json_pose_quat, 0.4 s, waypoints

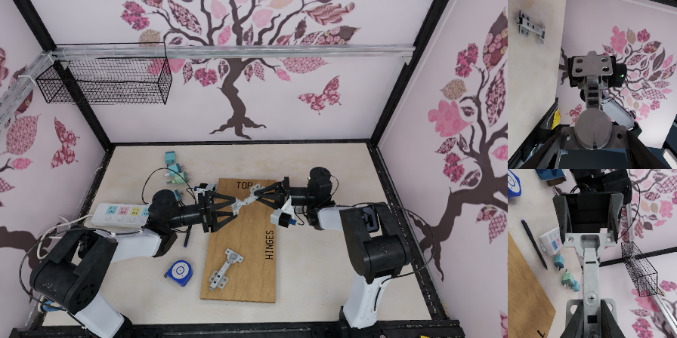R 351 -69 186, 6 100 -2, 24 1 97, 16. L 305 9 194, 18 -98 -1, 20 2 98, 62. Camera -118 -52 883, 63 0 -77, -2 -100 -1
{"right": {"position": [0.351, -0.069, 0.186], "rotation": [0.065, -0.106, -0.706, -0.697], "gripper": 0.016}, "left": {"position": [0.305, 0.009, 0.194], "rotation": [0.702, 0.699, 0.136, -0.006], "gripper": 0.062}}

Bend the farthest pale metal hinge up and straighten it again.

{"right": {"position": [0.334, -0.055, 0.208], "rotation": [0.076, -0.029, -0.703, -0.707], "gripper": 0.000}, "left": {"position": [0.286, -0.005, 0.215], "rotation": [0.720, 0.688, 0.079, -0.041], "gripper": 0.021}}
